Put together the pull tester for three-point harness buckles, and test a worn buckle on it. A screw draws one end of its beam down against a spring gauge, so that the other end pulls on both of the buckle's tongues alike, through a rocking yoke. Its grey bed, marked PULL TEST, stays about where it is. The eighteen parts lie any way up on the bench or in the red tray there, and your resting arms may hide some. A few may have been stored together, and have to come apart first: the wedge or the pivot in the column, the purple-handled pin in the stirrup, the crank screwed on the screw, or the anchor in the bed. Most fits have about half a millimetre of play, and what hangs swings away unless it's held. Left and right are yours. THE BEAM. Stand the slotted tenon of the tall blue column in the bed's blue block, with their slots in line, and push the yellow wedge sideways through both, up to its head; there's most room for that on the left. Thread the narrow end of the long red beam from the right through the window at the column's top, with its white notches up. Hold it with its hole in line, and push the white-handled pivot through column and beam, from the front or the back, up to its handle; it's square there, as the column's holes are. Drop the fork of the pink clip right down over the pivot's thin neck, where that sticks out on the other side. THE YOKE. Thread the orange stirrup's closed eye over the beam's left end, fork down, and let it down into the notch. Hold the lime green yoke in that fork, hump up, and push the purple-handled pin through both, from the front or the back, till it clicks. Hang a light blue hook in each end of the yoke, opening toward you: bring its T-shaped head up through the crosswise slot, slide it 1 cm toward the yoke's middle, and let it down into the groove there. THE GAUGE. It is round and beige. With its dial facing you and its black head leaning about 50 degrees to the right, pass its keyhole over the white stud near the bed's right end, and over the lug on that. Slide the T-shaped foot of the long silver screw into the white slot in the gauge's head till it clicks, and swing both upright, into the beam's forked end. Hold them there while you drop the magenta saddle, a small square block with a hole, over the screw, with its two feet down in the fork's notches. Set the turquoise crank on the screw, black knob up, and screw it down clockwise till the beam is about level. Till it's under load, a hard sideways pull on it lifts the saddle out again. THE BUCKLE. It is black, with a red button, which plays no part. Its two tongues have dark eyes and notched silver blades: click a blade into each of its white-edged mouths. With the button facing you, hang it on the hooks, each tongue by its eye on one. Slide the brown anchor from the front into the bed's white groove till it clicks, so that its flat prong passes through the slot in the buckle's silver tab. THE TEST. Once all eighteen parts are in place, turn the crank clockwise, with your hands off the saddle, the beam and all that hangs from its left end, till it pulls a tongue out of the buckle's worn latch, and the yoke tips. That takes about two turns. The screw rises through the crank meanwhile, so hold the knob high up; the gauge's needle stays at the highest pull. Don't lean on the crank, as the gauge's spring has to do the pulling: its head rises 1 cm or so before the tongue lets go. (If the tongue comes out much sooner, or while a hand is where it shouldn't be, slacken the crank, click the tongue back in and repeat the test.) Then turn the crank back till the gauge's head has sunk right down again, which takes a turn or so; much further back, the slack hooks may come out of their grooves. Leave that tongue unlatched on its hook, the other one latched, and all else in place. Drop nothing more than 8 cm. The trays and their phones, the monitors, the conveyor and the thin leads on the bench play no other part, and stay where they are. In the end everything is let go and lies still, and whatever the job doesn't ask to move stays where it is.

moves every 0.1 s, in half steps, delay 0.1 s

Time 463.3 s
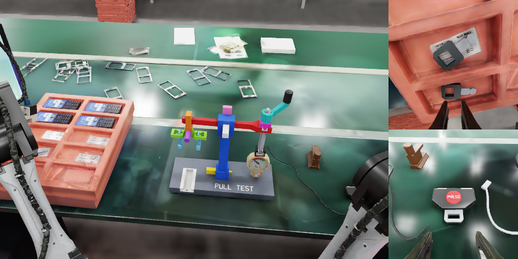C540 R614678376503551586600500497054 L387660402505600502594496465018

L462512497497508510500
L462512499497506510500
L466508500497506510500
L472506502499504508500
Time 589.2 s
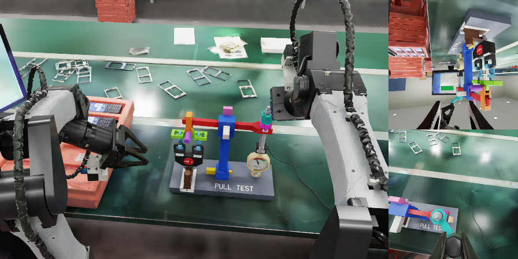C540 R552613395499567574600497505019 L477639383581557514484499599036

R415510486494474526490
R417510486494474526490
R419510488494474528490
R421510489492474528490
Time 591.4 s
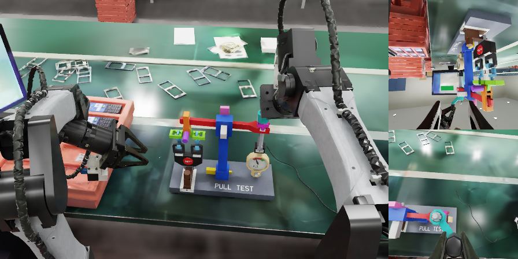C540 R550612396510568572600492494019 L477639383581557514484499599036

R382460558520464527490
R380458560522462528490
R380458560522460528490
R376458562522458528490
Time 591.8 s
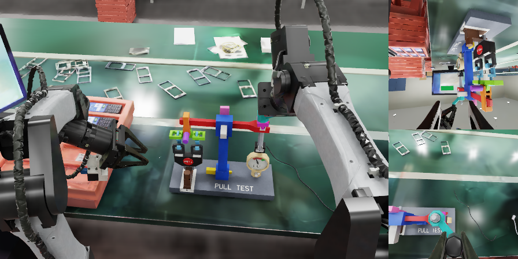C540 R550612397513569572599491491019 L477639383581557514484499599036

R376458562524456528490
R369458563524454528490
R369460563524454530490
R369458563524454530490
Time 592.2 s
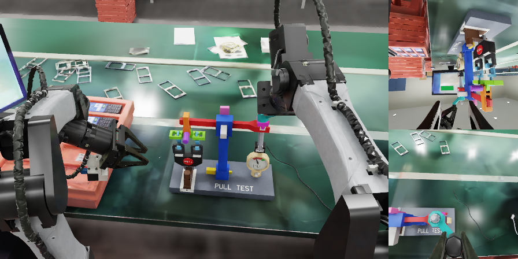C540 R550612397514569571599490490018 L477639383581557514484499599036

R370460561524454530490
R370460559524452530490
R370460559524452530490
R370460559524452530490
R370460559524452530490
R370460559524452530490
R370460559524452530490
R370460559524452530490
R370460559524452530490
R370460559524452530490
R370460559524452530490
R500500500500500500490
hold
R492500501
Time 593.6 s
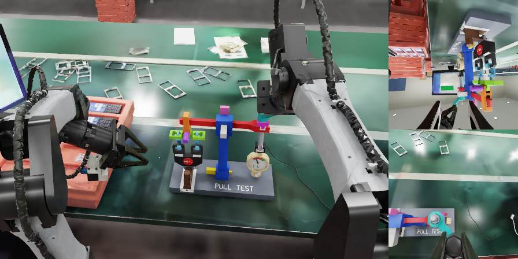C540 R550612397514569571599491489018 L477639383581557514484499599036

R484500505500492500490
R484500505500492500490
R486500505502484504517
R488502505503476508517
R487504507505470512514
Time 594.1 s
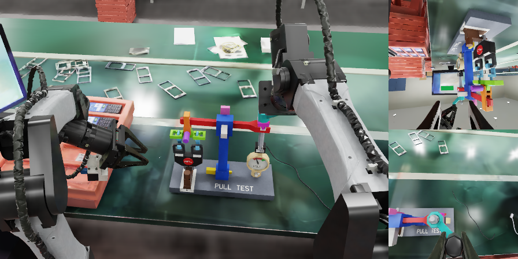C540 R554609397516566574599489488033 L477639383581557514484499599036

R469526510497460520500
R455558515486454523500
R449572517480452525500
R443570512480458523500
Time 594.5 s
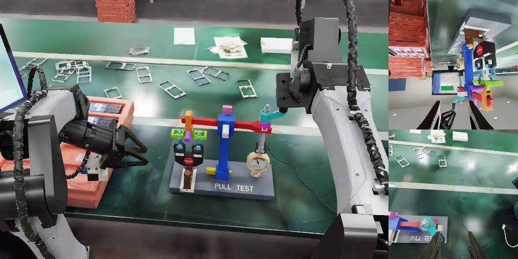C540 R558604396509560579599490496034 L477639383581557514484499599036

R441564512482466523500
R441564512481472521500
R447562510481478521500
R451560509481480521500
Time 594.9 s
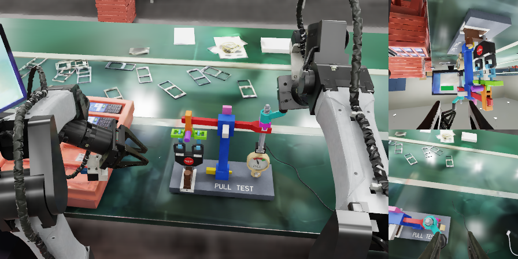C540 R556605397504560580600491502034 L477639383581557514484499599036

R451560509481480521500
R457556507481484519500
R464548502483486515500
R472540494485490513500
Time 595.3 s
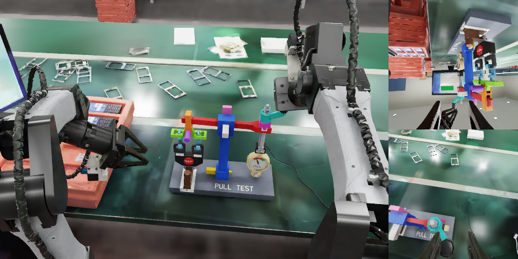C540 R554610399497564577600496508034 L477639383581557514484499599036

R478516493491494509500
R486492495500496504500
R494486500
R500484502
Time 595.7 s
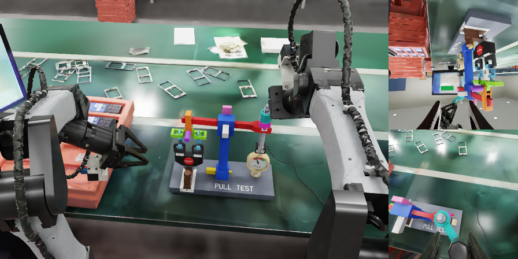C540 R551614397491568572599501511034 L477639383581557514484499599036

R502484502506502498500
R504484502506502498500
R504486502
R504486502
R504488502
R504490502
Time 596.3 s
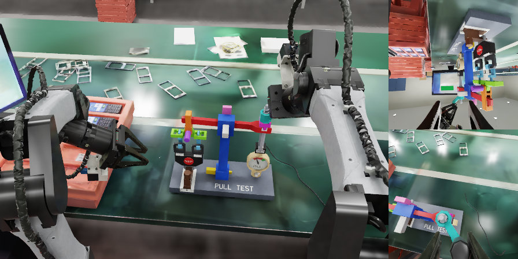C540 R550613397491567573599501511034 L477639383581557514484499599036

R504494502
R504496502
hold
hold
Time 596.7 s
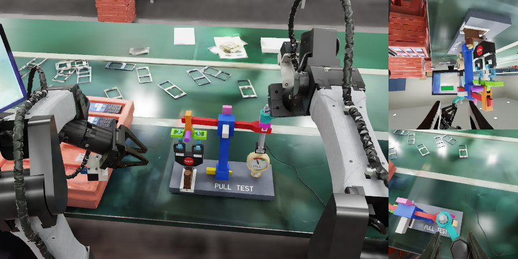C540 R550612398491567574599501511034 L477639383581557514484499599036

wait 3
R504502498
R510504495498504500500
R513504491498506500500
R513506493498506500500
R509508493
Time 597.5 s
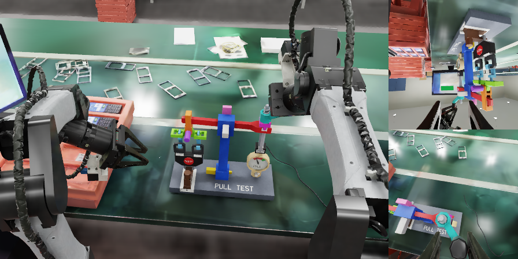C540 R551611397493566575600500510034 L477639383581557514484499599036

R508512495
R506514496
R506514496
R506514496
R506514496
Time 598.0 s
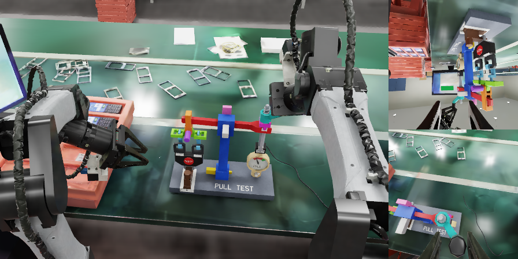C540 R552611397493565575600500509034 L477639383581557514484499599036

R504514496
R502514496
R500510498
R500506498
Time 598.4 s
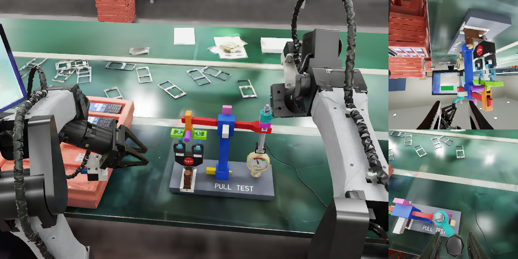C540 R552612397494566575600500508034 L477639383581557514484499599036

hold
hold
R500502500498500500466
R500502500498500500466
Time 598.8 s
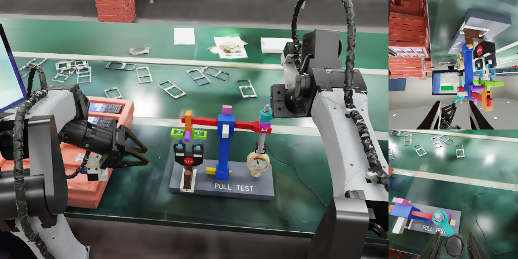C540 R552612397494566575600500508019 L477639383581557514484499599036

R500502500498500500482
R500502500498500500482
R500502500498500500482
hold
R485506491496496506490
R471510484491494511490
R463508483493494512490
R459504481495496510490
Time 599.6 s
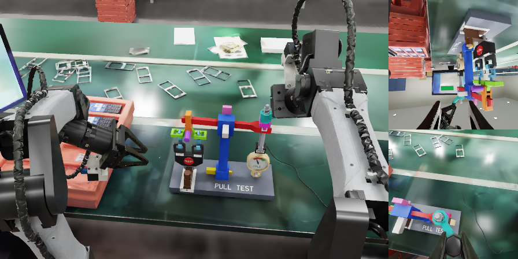C540 R552613397494567574600501507019 L477639383581557514484499599036

R451500483499494510490
R445496484501492510490
R443494488503492510490
R438490496505492510490
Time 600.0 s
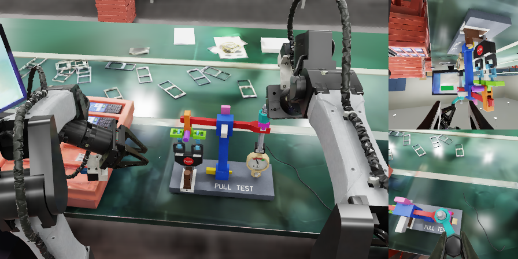C540 R549612395496567574600500505019 L477639383581557514484499599036

R436486502507490511490
R439484510509490511490
R445482512509490513490
R443482516511486513490
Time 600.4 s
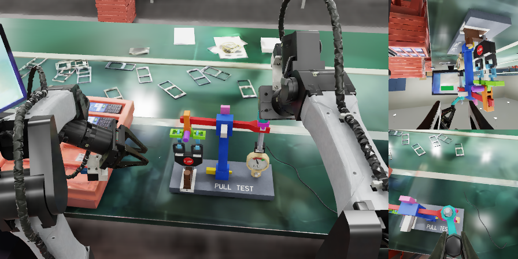C540 R546612395499567574600499502019 L477639383581557514484499599036

R439480518511484513490
R434480522511480513490
R434478524513480513490
R436480526511480513490
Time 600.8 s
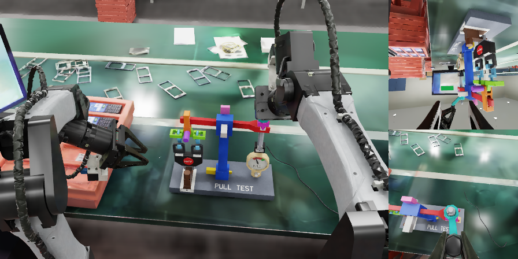C540 R544612395499567574600498503019 L477639383581557514484499599036

R436482526511480513490
R444482526511482513490
R452482523511484513490
R456480521511486513490
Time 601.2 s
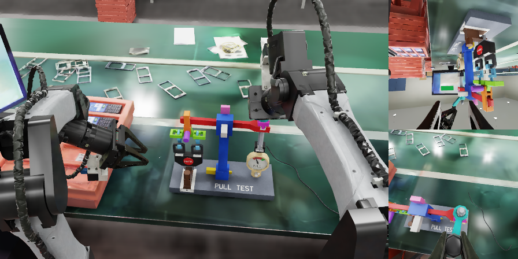C540 R541613395497567574600499505019 L477639383581557514484499599036

R456480521511486513490
R456480521511486513490
R458482521511486513490
R463482520509486511490
R473482516509490509490
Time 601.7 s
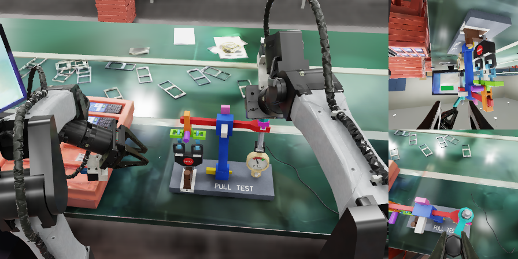C540 R537613397491566575600502510019 L477639383581557514484499599036

R487480509508494507490
R492482503508496505490
R494482504506498504490
R494482504506498502490
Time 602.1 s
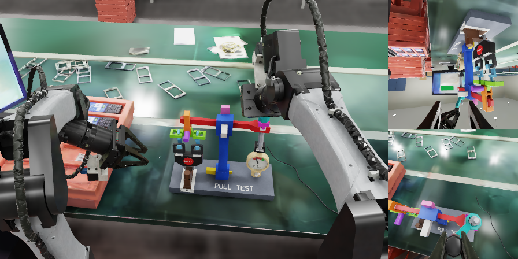C540 R537613398490566575599503511019 L477639383581557514484499599036

R496484504506498502490
R496484504506498502490
R496484504506498502490
R496484502506498502490
R496484502506500502490
R499494508502504502490
R501506514498508502490
R498502524500508500490
R494500532502508500490
R493500538502508498490
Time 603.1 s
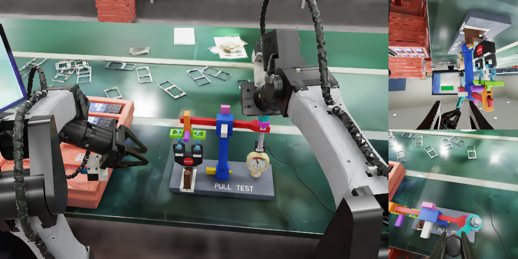C540 R536612400490566574599503511019 L477639383581557514484499599036

R495498544504508498490
R503498546506508498490
R513496543506510496490
R519496541504508494490
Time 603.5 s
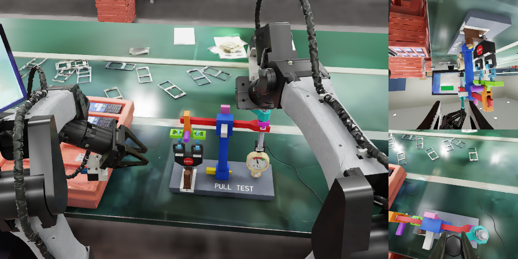C540 R535612404490566574599504510019 L477639383581557514484499599036

R523496546506508494490
R529496550507508492490
R535496550509508493490
R535496544509510493490
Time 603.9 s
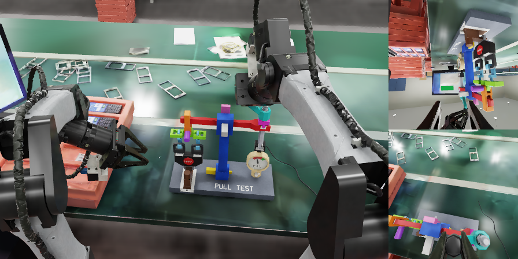C540 R535612408489567573599504511019 L477639383581557514484499599036

R537496539509512493490
R542498529507512490490
R548498531507514488490
R548498531505514488490
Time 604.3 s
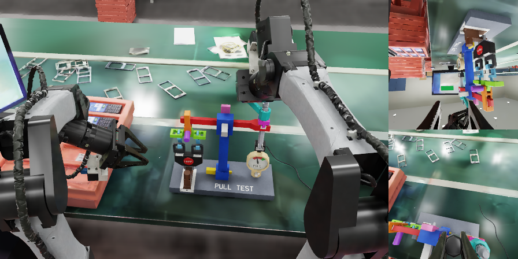C540 R535612410487567573599505512019 L477639383581557514484499599036

R550498533507516488490
R556498536507518488490
R556498534509518489490
R554498532509518487490
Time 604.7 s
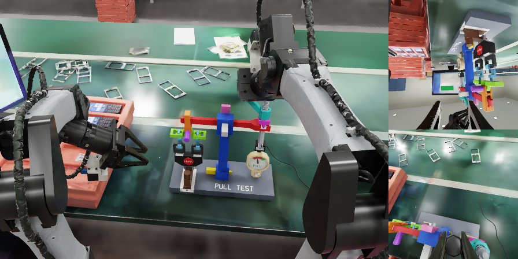C540 R536613411486567572599507513019 L477639383581557514484499599036

R552496530509520487490
R550494529509520487490
R550490529511520487490
R550486527513518487490
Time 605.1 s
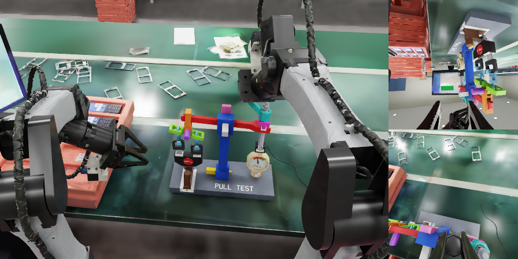C540 R536614411486568572599507513019 L477639383581557514484499599036

R550486527513518487490
R550486527513518487490
R550486527513520485490
R548486527513518485490
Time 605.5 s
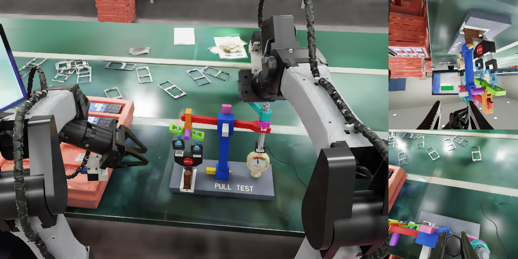C540 R536614411486568572599507513019 L477639383581557514484499599036

R538504505505518486490
R525520482499516486490
R526524478497516486490
R515540457489514485490
R502554438481510487490
R502558436477508488490
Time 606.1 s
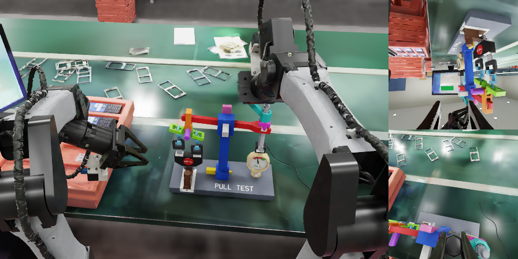C540 R535614408489567573599505510019 L477639383581557514484499599036

R508556436477508488490
R514554439479508489490
R520550435479508489490
R527546434481508489490
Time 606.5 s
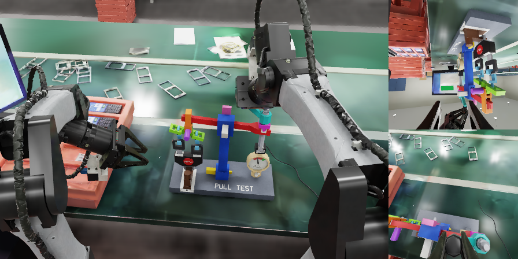C540 R535614405490567574599504509019 L477639383581557514484499599036

R530544438483506489490
R536540436483508487490
R542534437483508487490
R548530437485508487490
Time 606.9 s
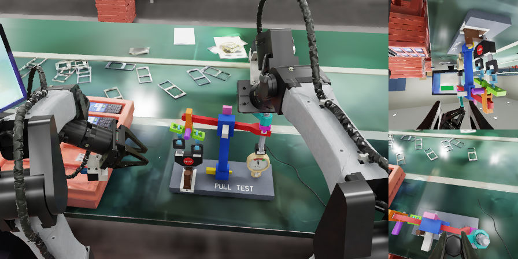C540 R535614402490565575599504509019 L477639383581557514484499599036

R554524440487508487490
R560520442489508487490
R562516450491510487490
R561514454491512485490
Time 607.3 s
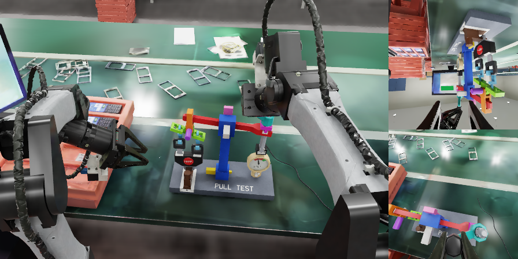C540 R538614399487565575599507511019 L477639383581557514484499599036

R560512466495514482490
R560510472495514482490
R564508472495516480490
R570508473497520480490
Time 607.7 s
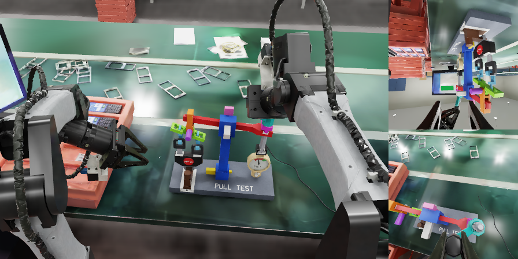C540 R539614398485565575599508513019 L477639383581557514484499599036

R570508473497522480490
R570508473495522480490
R568508473495524480490
R566510472496524478490
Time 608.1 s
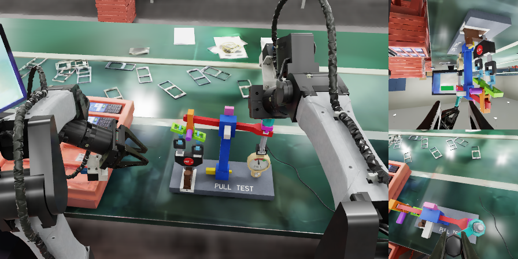C540 R539613398483564575598509515019 L477639383581557514484499599036

R566510472496524478490
R566510472496524478490
R566510474495524480490
R564510476495524480490
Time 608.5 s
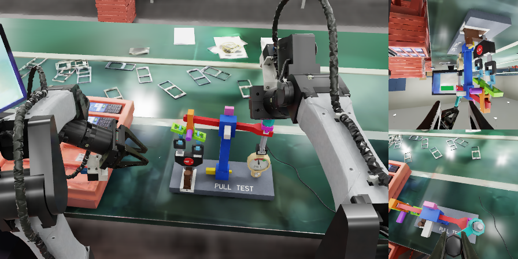C540 R539613397483564575598508515018 L477639383581557514484499599036

R564510476495526480490
R564510478493526480490
R564510478493526480490
R564510478493526480490
R545508485495520484490
R531508490495516486490
R520506493497512488490
R512506495497510490490
R510506499497510492490
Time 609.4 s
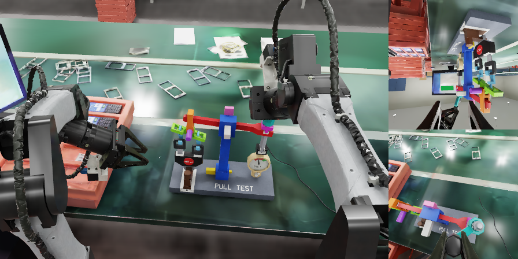C540 R539613397483564575599508515018 L477639383581557514484499599036

R506504500498508494490
R504504502498506494490
R500506504497510492516
R496508506495512488516
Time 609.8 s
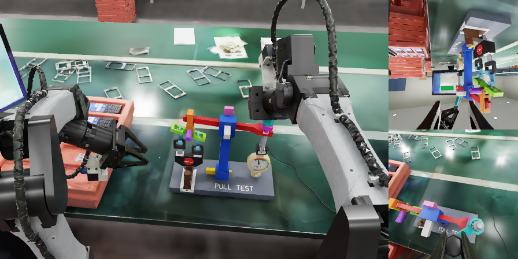C540 R539614397484564575599507515019 L477639383581557514484499599036

R496510506495516486514
R514532501487522479500
R526552496481522479500
R538562495477522478500
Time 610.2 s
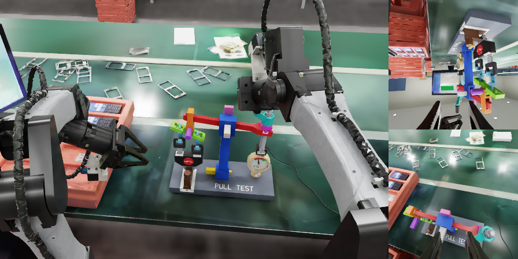C540 R532607399481558579598508517033 L477639383581557514484499599036

R542562495477520478500
R541562493475518480500
R539562493477518480500
R539562491477518480500
